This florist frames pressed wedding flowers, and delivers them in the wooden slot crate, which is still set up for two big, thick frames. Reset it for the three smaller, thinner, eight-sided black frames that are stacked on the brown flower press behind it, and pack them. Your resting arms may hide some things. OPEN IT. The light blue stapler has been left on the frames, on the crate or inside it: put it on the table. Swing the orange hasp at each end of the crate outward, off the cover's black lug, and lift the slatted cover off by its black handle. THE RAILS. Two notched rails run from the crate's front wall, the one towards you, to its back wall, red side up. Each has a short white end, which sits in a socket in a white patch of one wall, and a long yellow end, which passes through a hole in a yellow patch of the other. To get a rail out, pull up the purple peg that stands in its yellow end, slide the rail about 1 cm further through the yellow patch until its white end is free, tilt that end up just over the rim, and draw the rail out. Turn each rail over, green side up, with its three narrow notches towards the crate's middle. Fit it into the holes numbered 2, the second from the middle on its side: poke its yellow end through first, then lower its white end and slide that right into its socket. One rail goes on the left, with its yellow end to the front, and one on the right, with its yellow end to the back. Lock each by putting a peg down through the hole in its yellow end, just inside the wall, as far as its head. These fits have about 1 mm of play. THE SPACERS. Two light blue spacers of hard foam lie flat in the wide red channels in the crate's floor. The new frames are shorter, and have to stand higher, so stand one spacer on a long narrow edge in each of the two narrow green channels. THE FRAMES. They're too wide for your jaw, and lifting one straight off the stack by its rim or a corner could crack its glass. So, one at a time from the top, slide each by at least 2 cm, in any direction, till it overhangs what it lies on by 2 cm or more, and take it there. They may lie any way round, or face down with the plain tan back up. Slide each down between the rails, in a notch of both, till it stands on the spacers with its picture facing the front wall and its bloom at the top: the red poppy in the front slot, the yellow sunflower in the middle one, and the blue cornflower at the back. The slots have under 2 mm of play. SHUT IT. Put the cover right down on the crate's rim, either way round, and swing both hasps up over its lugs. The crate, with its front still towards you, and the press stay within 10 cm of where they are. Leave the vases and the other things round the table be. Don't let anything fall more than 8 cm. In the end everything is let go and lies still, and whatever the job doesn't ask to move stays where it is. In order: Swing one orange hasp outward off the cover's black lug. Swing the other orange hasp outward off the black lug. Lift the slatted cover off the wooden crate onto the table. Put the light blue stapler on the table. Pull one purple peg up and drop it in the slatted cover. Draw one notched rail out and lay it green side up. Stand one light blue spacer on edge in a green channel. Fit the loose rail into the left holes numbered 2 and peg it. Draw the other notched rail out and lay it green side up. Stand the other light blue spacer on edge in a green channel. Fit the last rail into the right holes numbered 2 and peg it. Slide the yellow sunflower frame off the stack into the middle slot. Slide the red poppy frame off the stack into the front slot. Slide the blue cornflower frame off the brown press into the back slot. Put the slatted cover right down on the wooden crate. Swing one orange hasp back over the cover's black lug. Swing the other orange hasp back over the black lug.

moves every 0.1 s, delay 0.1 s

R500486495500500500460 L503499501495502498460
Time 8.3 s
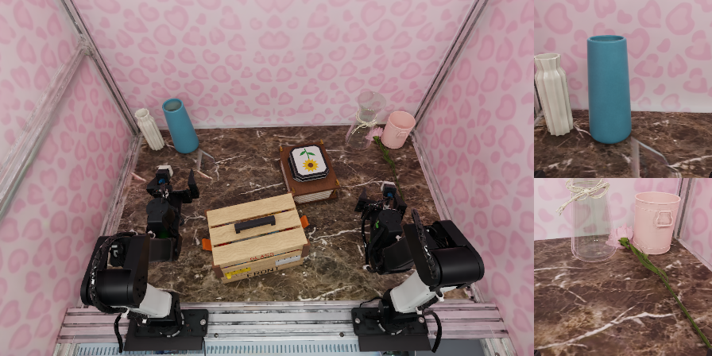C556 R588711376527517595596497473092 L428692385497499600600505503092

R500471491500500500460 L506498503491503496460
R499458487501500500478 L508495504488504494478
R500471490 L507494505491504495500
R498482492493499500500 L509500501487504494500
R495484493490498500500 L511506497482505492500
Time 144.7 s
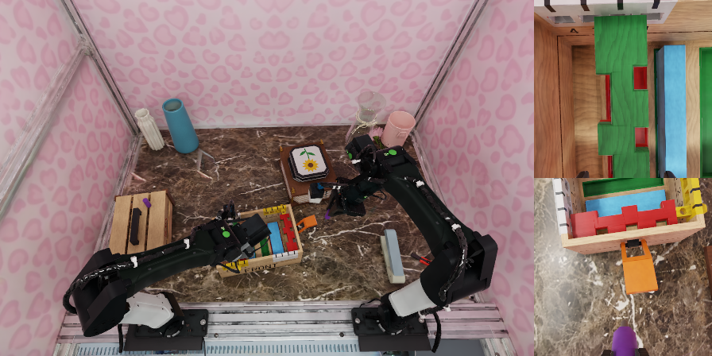C556 R540690345456590499496499600014 L475715331495591541599500510043

R464500506500500496490 L495472497498501500500
R456500505501499496490 L495463498
R464500503501499497490 L495471498
R466500502501501497490 L485482502494503503500
R464500501501501497490 L475490506490505505500
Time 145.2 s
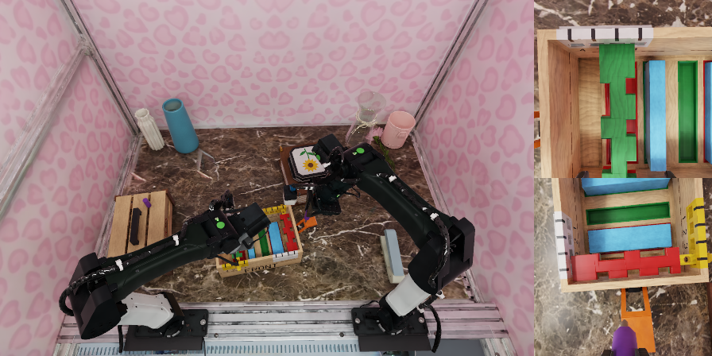C556 R526691345460592496492501600014 L474703333496591542599499511043

R455500499501500497490 L471490511487507505500
R463501499 L481493506489508503500
R465503497501501498490 L482497505488512502500
R464502494502501499490 L478502506486514501500
R456501491503500499490 L471501511484515499500
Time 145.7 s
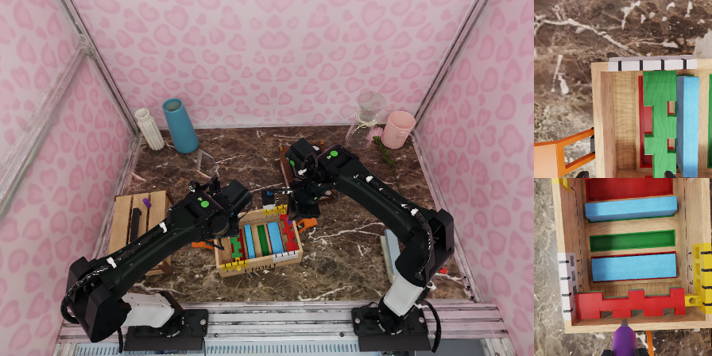C556 R513691342464593495490501599014 L462699338492595531599506509043

R462501493 L481501507487514498500
R464502493502501500490 L487500504489518496500
R463503491502501500490 L488500502489520494500
R457503487 L482499506489520492500
R463502489502500500490 L488499504492517493500
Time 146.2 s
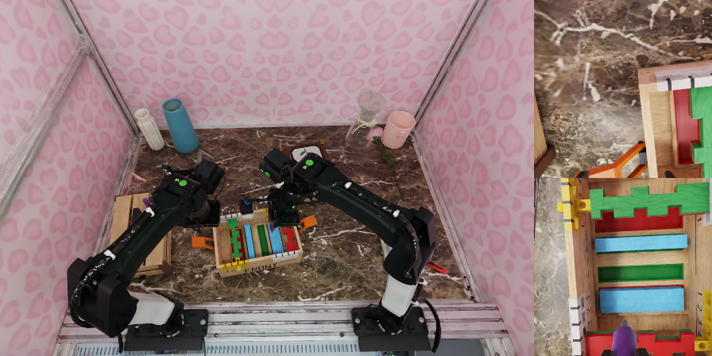C556 R499692336466594495486500599014 L450698343496598519600504497043

R465502487502500500490 L493499502494519492500
R464502486 L494499501495520491500
R460503481503501501490 L491498504495520489500
R465504483 L494498504496516491500
R467507483502500501490 L496498504498520489500
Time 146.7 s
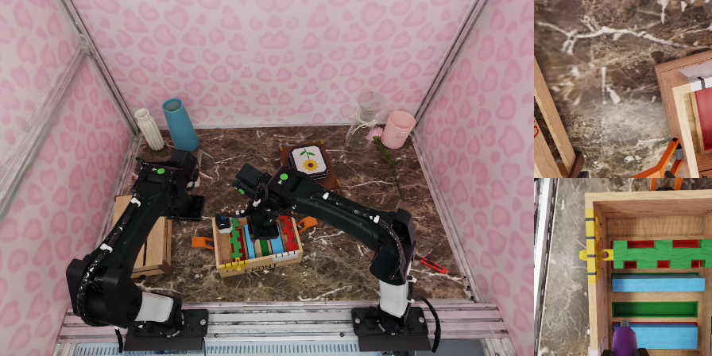C556 R488693328467594495484499599014 L443698345504599513599499484043

R466509484 L496497504500523487500
R468509486502501502490 L495497503501520488500
R474517489502501502490 L497496505503523487500
R480523495502501502490 L499495505504525486500
R486521500502502502490 L501496505504521487500
